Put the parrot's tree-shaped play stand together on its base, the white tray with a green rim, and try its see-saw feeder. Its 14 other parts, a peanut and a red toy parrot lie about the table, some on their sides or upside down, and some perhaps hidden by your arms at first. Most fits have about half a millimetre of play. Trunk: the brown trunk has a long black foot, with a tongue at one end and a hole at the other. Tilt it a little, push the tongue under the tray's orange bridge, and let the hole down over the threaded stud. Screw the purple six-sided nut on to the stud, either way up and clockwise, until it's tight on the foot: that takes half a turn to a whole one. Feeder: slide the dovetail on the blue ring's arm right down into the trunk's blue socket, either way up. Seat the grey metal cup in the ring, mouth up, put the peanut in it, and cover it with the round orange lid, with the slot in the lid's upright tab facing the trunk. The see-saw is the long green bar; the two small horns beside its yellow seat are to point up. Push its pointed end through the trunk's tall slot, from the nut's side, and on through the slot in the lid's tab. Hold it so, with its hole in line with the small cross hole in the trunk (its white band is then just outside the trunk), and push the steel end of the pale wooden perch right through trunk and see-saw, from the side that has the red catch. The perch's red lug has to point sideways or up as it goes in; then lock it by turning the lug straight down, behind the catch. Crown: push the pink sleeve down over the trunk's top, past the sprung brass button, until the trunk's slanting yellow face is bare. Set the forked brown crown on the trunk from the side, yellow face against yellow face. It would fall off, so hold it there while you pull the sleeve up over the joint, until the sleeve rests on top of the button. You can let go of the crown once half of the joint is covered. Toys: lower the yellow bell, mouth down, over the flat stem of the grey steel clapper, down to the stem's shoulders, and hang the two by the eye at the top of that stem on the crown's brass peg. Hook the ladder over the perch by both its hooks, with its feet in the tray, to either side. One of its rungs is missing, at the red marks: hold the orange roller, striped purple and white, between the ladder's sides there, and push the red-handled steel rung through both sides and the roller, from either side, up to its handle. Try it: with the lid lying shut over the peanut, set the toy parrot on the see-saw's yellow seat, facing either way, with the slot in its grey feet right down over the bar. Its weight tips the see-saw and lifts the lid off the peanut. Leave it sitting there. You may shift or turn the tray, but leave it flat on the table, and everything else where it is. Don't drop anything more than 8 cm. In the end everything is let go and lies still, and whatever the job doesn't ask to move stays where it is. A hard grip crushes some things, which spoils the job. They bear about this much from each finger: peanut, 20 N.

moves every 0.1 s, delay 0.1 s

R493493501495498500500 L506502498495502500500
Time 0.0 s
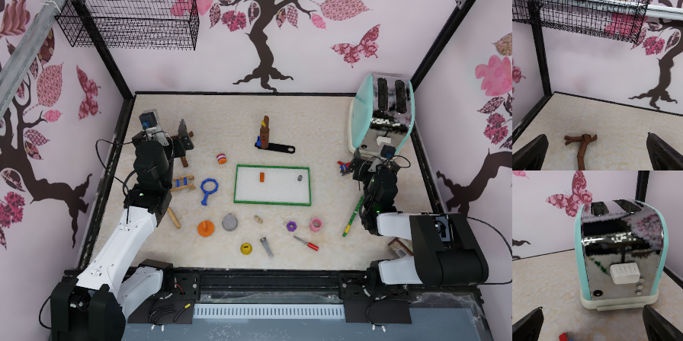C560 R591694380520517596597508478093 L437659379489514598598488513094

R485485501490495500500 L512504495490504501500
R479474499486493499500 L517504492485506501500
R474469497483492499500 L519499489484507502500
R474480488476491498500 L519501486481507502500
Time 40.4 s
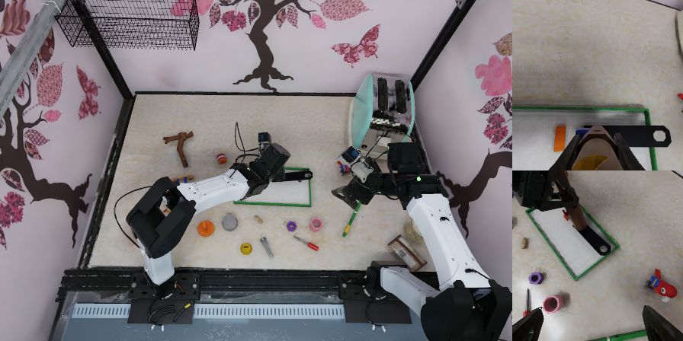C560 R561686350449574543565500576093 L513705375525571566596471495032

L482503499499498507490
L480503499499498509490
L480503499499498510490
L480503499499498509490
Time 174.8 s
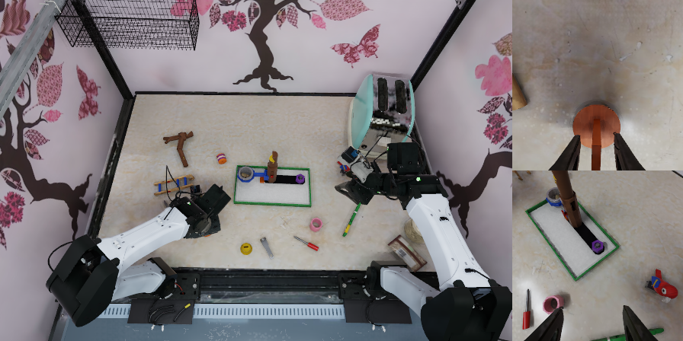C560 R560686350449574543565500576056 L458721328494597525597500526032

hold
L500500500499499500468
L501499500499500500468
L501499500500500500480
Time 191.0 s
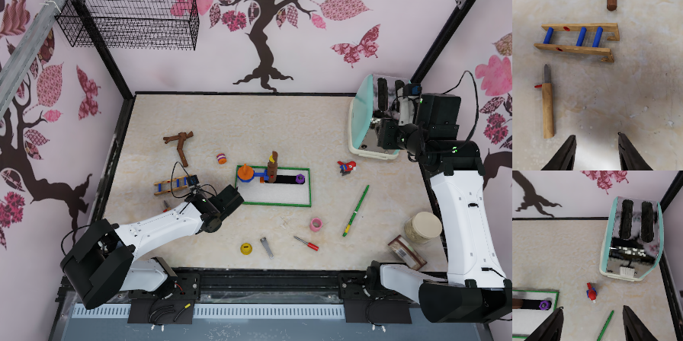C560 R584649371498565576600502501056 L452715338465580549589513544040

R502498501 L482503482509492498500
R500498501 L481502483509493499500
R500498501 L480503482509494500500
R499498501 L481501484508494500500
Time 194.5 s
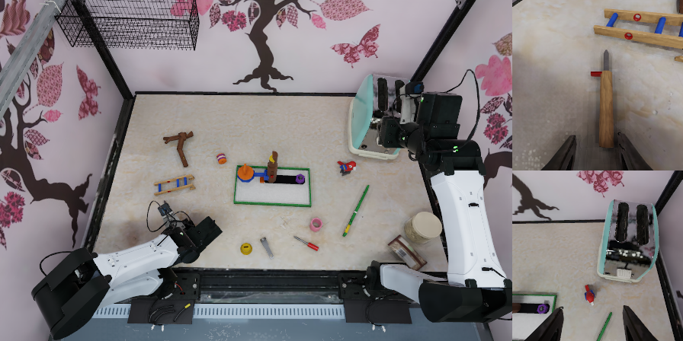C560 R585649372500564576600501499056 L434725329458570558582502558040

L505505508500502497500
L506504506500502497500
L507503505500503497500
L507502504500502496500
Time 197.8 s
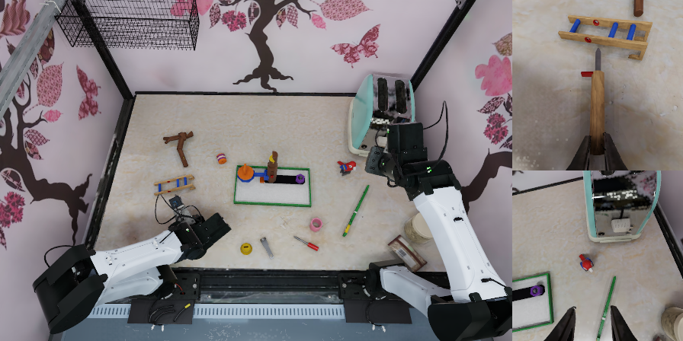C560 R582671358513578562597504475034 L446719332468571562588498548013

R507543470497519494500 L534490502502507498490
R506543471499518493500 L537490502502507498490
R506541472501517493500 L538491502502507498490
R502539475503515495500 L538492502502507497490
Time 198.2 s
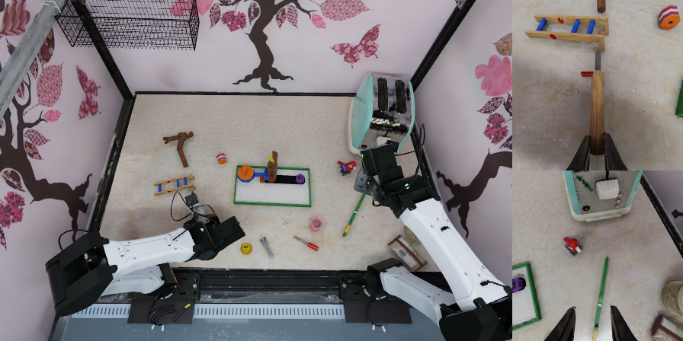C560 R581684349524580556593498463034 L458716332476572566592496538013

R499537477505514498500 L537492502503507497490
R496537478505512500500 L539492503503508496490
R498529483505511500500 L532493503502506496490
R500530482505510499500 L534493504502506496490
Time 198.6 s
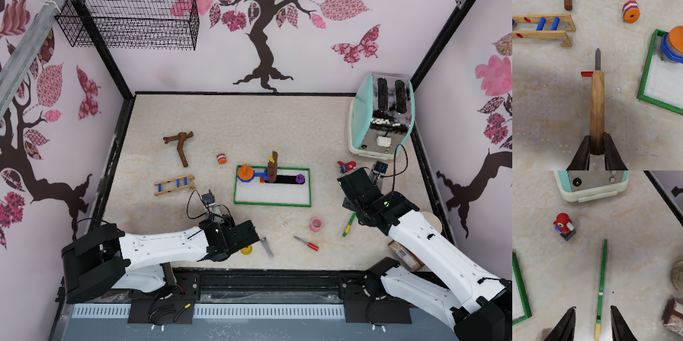C560 R577696341528578555590498457034 L469714332484571568595493530013

R501532481505510498500 L537493503502508496490
R501539476504509497500 L543493503502510496490
R504532481504508497500 L536494502502509497490
R509535487505508496500 L538493503501509497490
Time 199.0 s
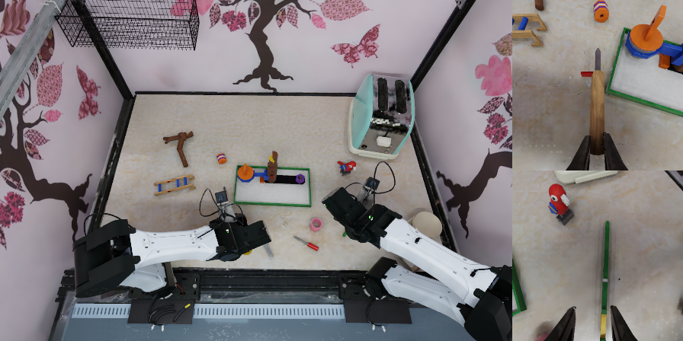C560 R573706336529577556588500453034 L480712333492571570597489523013

R512538492507508496500 L542493503501510497490
R513542493507506495500 L545493503501511497490
R511528496506505496500 L546493504501512497490
R509512500506504497500 L542494504501511498490
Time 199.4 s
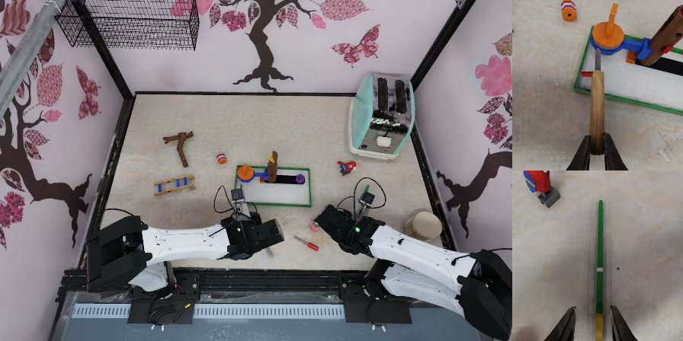C560 R574718332533575557586500450034 L492709334500570571598486514013

R507500502505503498500 L538495505501510498490
R509500499503502496500 L530497503500508498490
R511502497501501494500 L524497504500507498490
R512502496501501494500 L521497506501506498490
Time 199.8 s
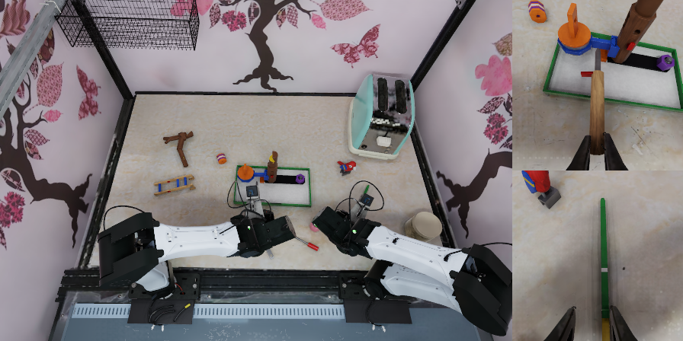C560 R573719334532574560585505448034 L501708335507570571599485505013

R511503495500501494500 L520497507501505498490
R509503495499501495500 L519498507501505498490
R506501497499500497500 L517498507501504498490
R504501498 L515498507501503498490
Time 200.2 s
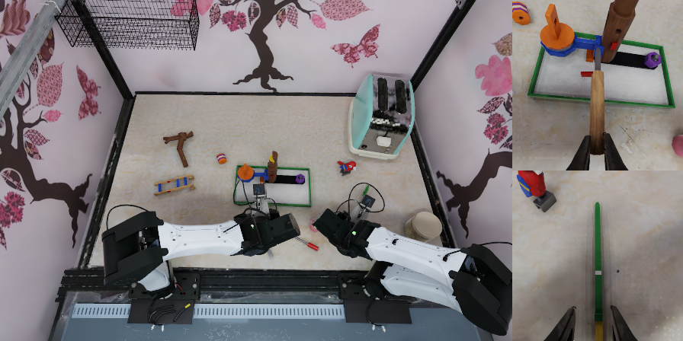C560 R575719333535572560585503447034 L505707336511570570599484500013

R503501498 L515498507501503498490
L515498507501503498490
L513498506501502498490
L511498505
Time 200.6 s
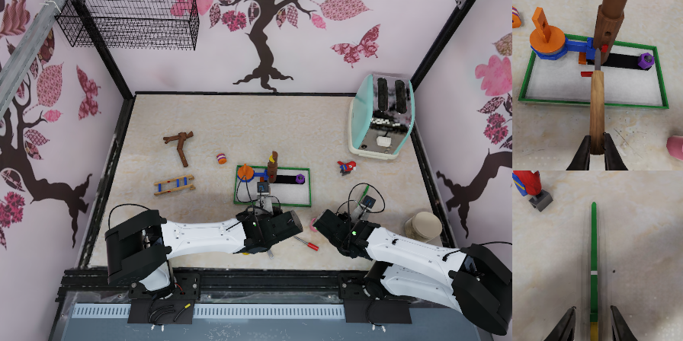C560 R575719333536571560585501447034 L508707337513570570599484498013

L508499504
L507499503
L506500503
L506500503
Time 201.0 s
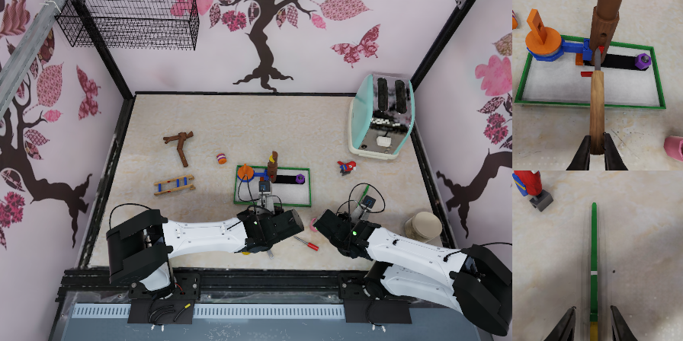C560 R575719333536571560585501447034 L509707338514570570599484497013

L505499503
L504499502
L503499501
hold
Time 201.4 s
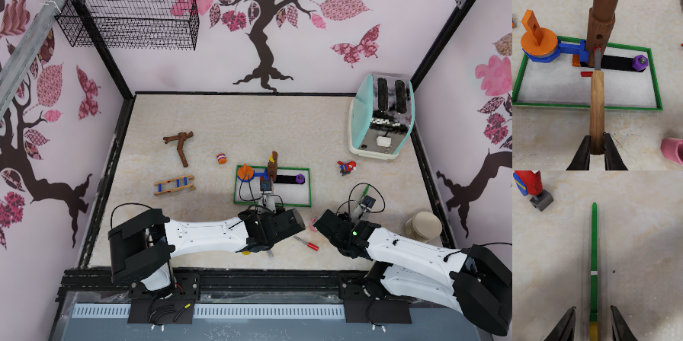C560 R575719333536571560585501448034 L510707338515569570598483497014

hold
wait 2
R501504503
R503507506
R504511510500501500500
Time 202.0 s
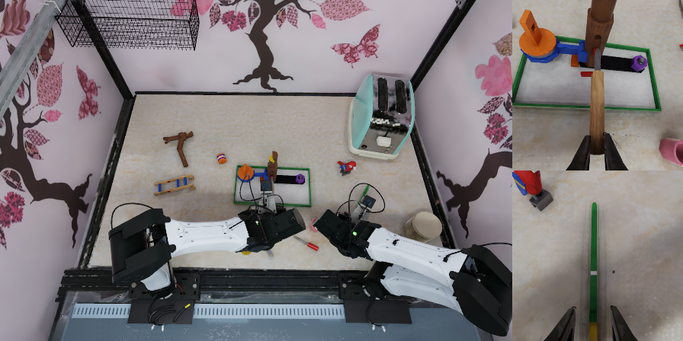C560 R576720333537571560585501447034 L511707339515569570598482497014

R502512512
R499511512
R497509512
R496507512502499503500
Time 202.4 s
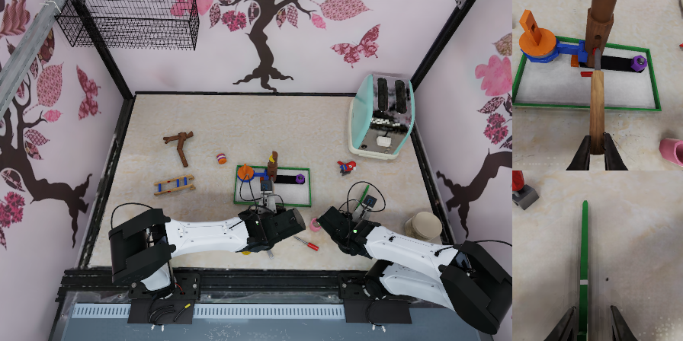C560 R579723334540571558584497446034 L511707339515569570598482497014

R497507511501499503500
R497505508
R497505508
R497506509
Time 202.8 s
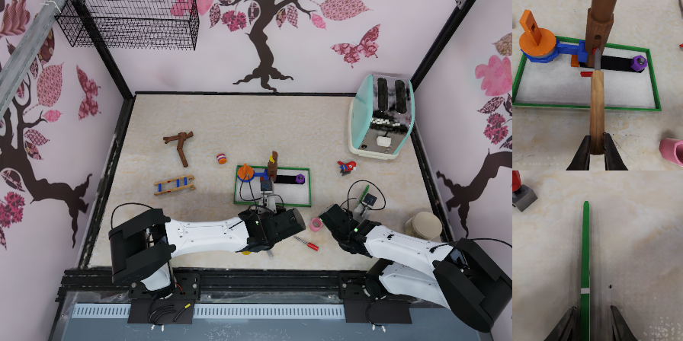C560 R580725337539571558584499446034 L511707339515569570598482497014

R497506507
R496504505
R495501505
R496501504
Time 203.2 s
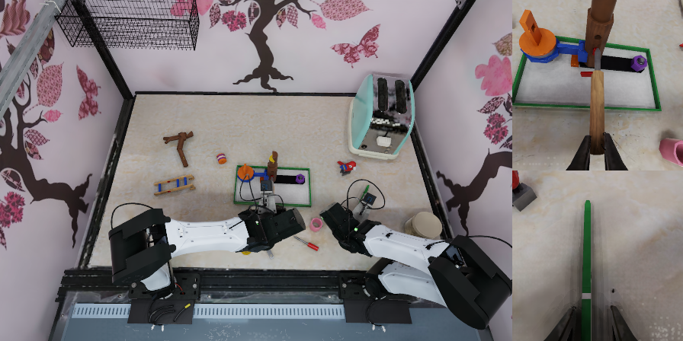C560 R580726338538571558584499446034 L511707339515569570598482497013

R497501503
R497501502
R498501502
R498501501
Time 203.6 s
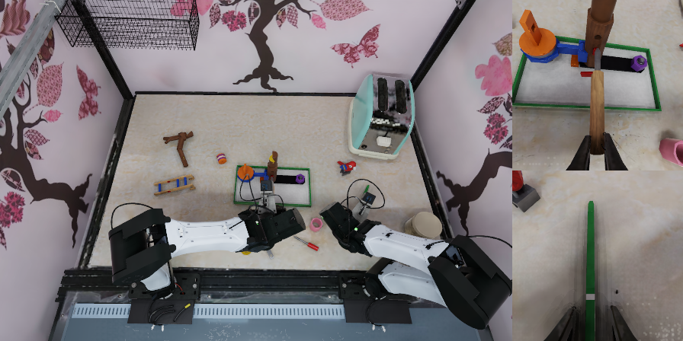C560 R579727338537572559585500447034 L511707339515569570598482497013

hold
hold
hold
R500499500501500500466
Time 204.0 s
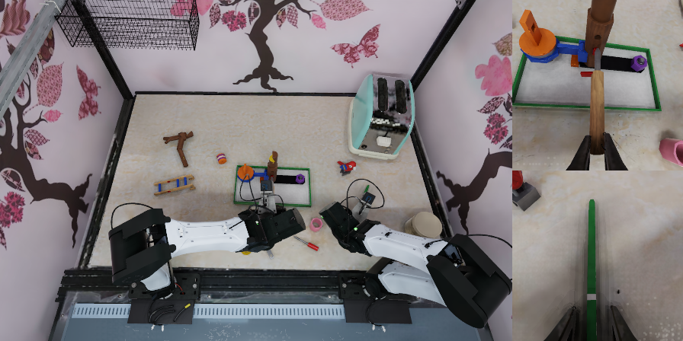C560 R579727338537572559585500447034 L511707339515569570598482497013

R500499500501500500466
R500499500501500500479
R500499500501500500493
R501499500501500500493
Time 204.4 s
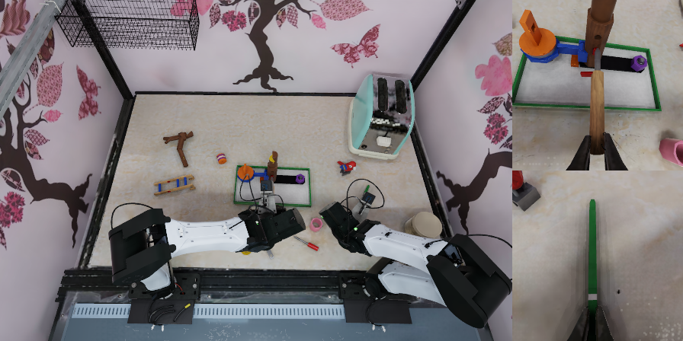C560 R579727338537572559585500447007 L511707339515569570598482497013

R501499500501500500493
hold
hold
hold
hold
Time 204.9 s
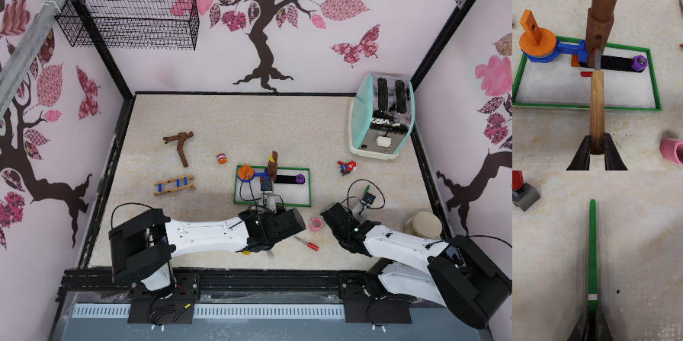C560 R579727338537572559585501447007 L511707339515569570598482497013

R500495501
R499491501499500500493
R498483501497498499493
R496477502495497499493
R493471502491493497493
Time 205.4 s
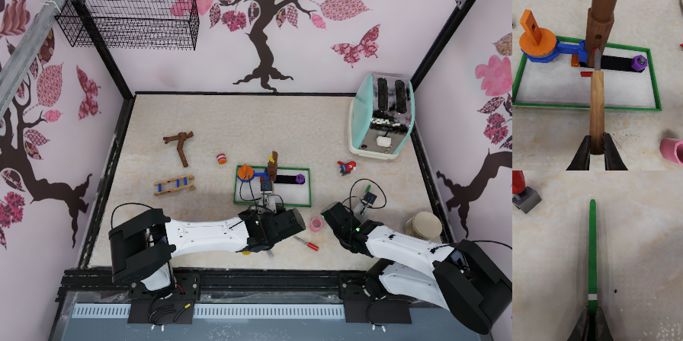C560 R579724338536572559585501447007 L510707339515569570598482497013

R495470499486491495493
R497469492480487493493
R498469487475485492493
R496468484473482493493
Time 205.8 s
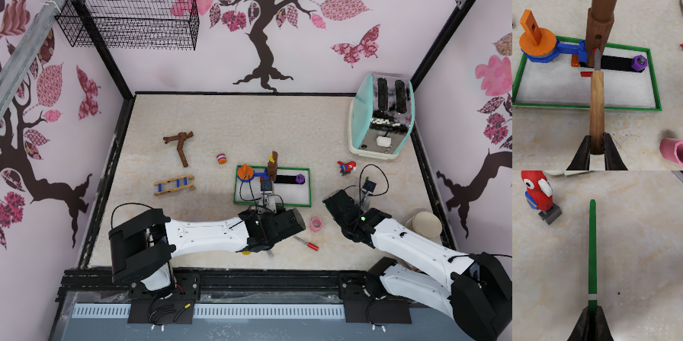C560 R577714340534576556588494454007 L510707339515569570598482497013

R495468482471481494493
R493468483471479496493
R491468485471477497493
R488469489473475499493
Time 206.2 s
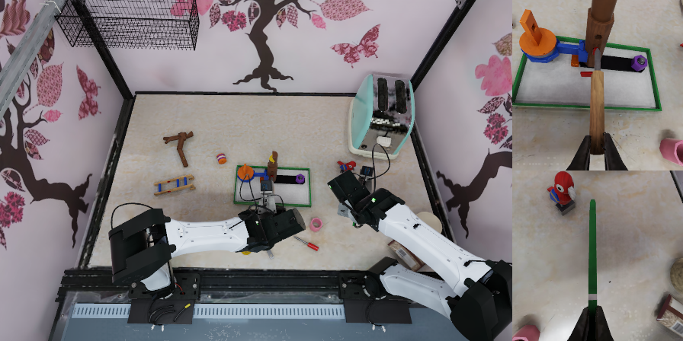C560 R575701339529585543594483471007 L510707339515569570598482497013

R485469493475473501493
R483469497478473503493
R481469501481472505493
R480471503484472507493
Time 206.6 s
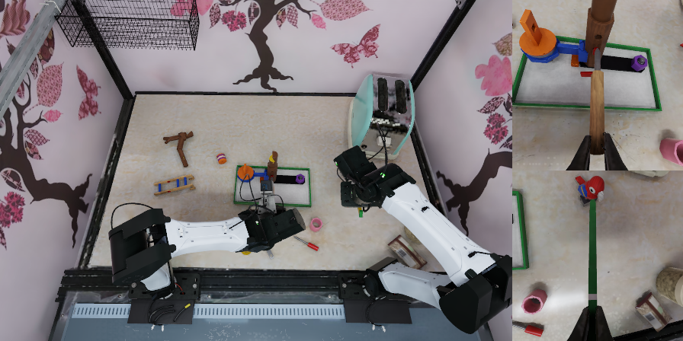C560 R571690340520593532598481496008 L510707339515569570598482497013

R479473504486472508493
R479476505487472509493
R479479506488471509493
R480482506489471510493
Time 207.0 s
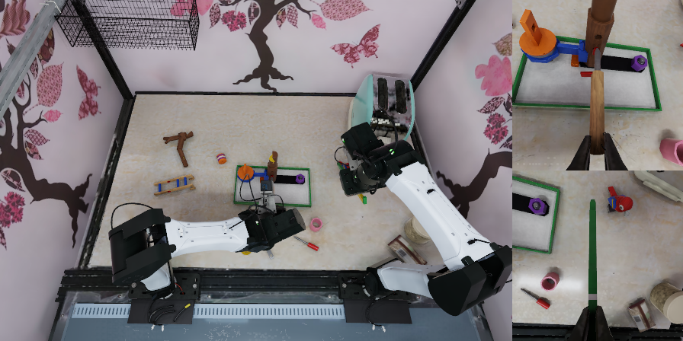C560 R566681345507597525597488521008 L511707339515569570598482497013

R480485505489471511493
R480489504490471512493
R480491504491470513493
R480495505493470514493
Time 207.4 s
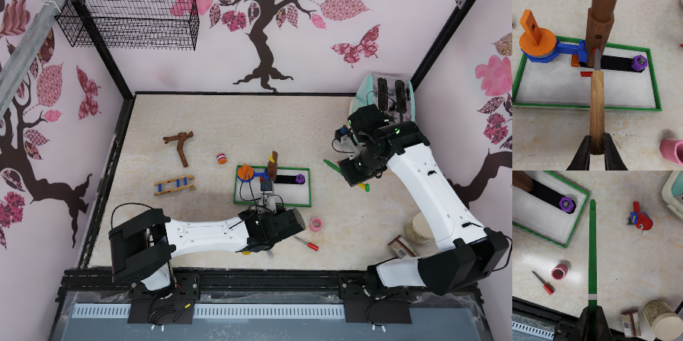C560 R563677349495598517590497544008 L511707339515569570598482497013

R480497507494471515493
R480500509496471516493
R480503511498471517493
R480506514501472519493
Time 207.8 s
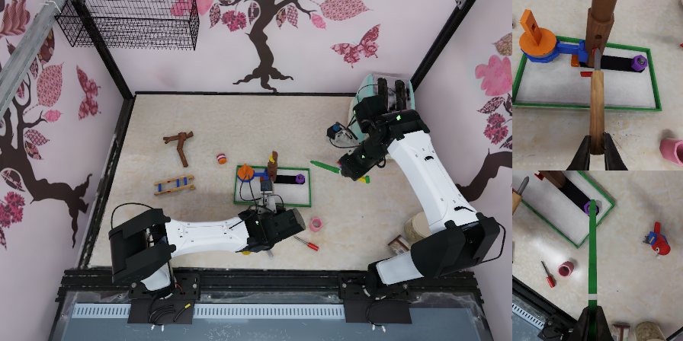C560 R560677352482598509576508565008 L511707339515569570598482497013

R480507519504472520493
R480511523507472521493
R480516525509473521493
R481521525511473521493
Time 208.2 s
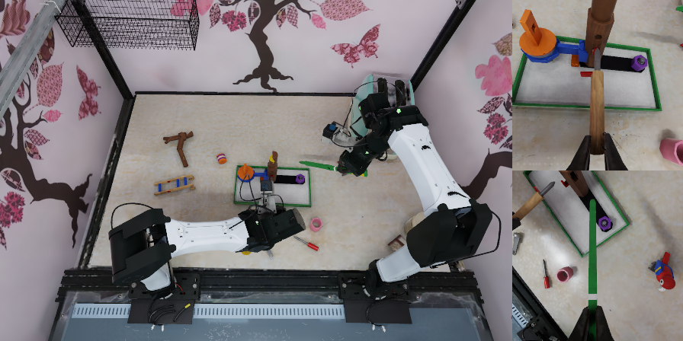C560 R558681357467594506557515581008 L511707339515569570598482497013

R482522526512474522493
R485524526513475521493
R487525527515476521493
R489527520513477519493
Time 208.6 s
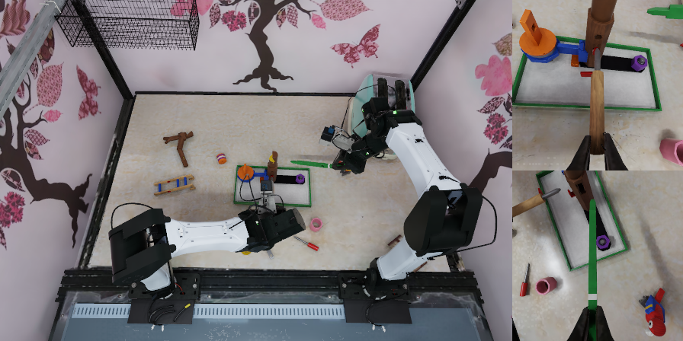C560 R557690365453588506535512593008 L511707339515569570598482497013

R491526515511480517493
R491519509508484514493
R489515506506487514493
R487511505505489514493
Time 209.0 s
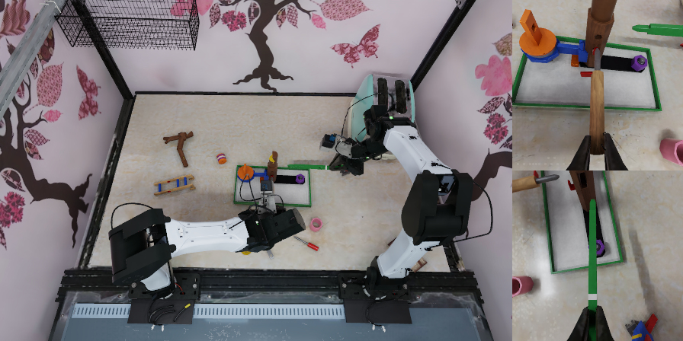C560 R557699369445583505518506598008 L511707339515569570598482497013

R486511503504490513493
R487508502502493512493
R487504501501494511493
R485502502501496511493
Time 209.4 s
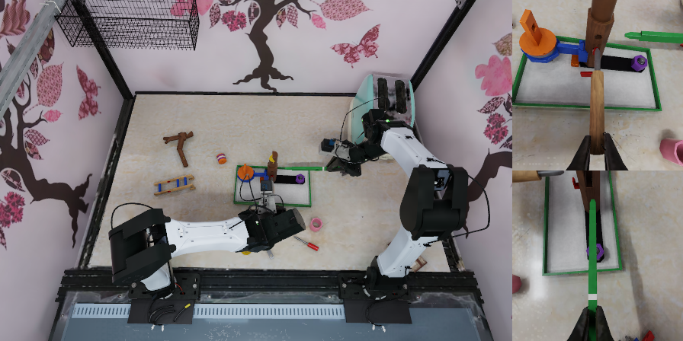C560 R556703370441580505510502599008 L511707339515569570598482497013

R484503501500496510493
R483504500500496510493
R483504500499496510493
R484503498498496510493
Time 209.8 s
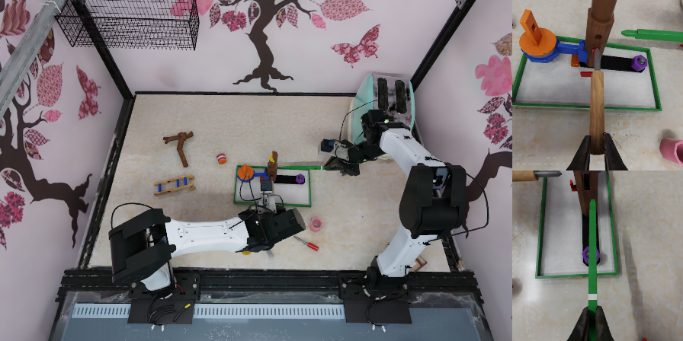C560 R555705372439579506508498600008 L511707339515569570598482497014

R485501497498497509493
R487499496497497508493
R488499495497498508493
R488498495497498508493
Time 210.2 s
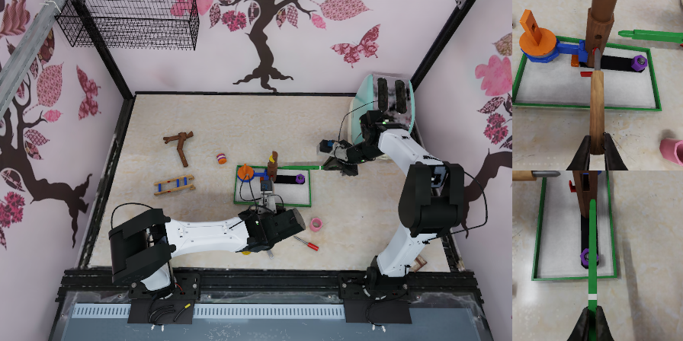C560 R554706373438578506507497600008 L511707339515569570598482497014

R488498495497498508493
R489499496497498507493
R492499496497498505493
R495499497498499503493
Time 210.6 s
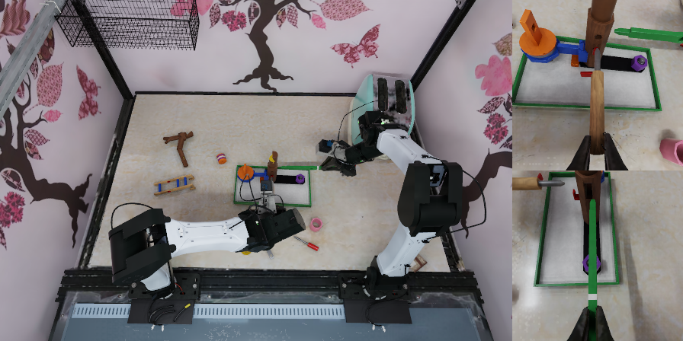C560 R552705372434575504506499600008 L511707339515569570598482497014

R498498498
R499498499
hold
hold
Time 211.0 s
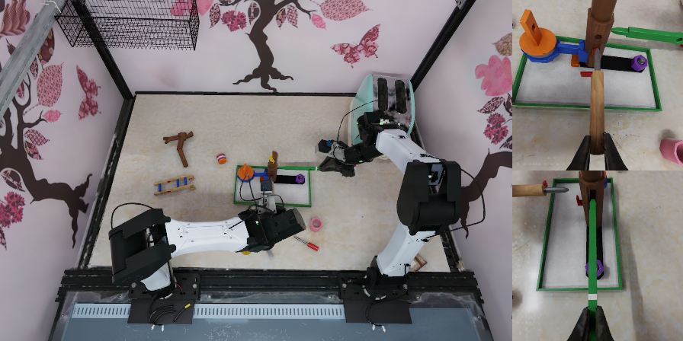C560 R551705372432573503505500600008 L511707339515569570598482497014

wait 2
R501499501
R501499501
R501499501
R501499502
R501499502
R501499501
R501499502
R501499502
R501499501
hold
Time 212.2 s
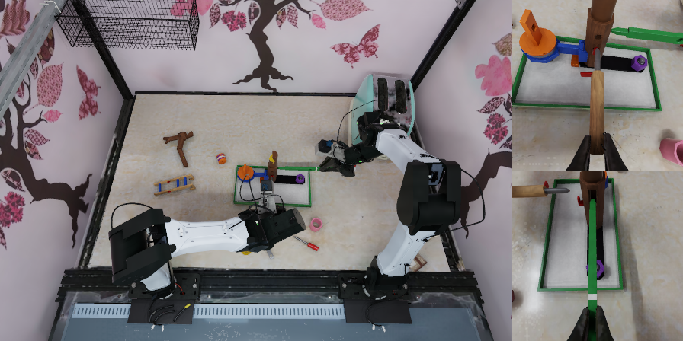C560 R551705371432573503505501600008 L511707339515569570598482497014

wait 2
R500499500
R498499500499500499493
R497499500
R496499500
R496500500
